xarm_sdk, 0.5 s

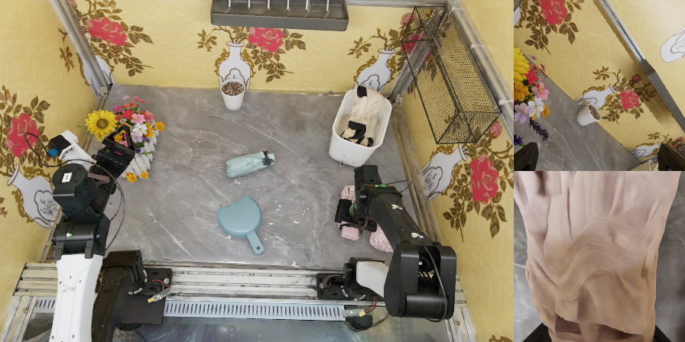R 187 -315 38, 16 -5 -99, -26 -97 0, 66. L 248 306 328, 100 -3 -6, 3 -63 77, 91. Camera -191 -14 927, 52 -1 -85, 2 -100 3
right.set_servo_cartesian([187.2, -315.4, 37.7, 179.7, -9.8, -15.0])
right.set_gripper_position(621)
left.set_servo_cartesian([247.6, 306.2, 327.5, 94.8, -39.0, 85.2])
left.set_gripper_position(850)

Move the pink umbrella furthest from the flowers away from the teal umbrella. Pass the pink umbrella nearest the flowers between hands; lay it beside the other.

right.set_servo_cartesian([182.7, -317.2, 31.8, 179.6, -9.4, -15.0])
right.set_gripper_position(244)
left.set_servo_cartesian([252.4, 312.3, 304.5, 100.7, -39.3, 83.0])
left.set_gripper_position(849)
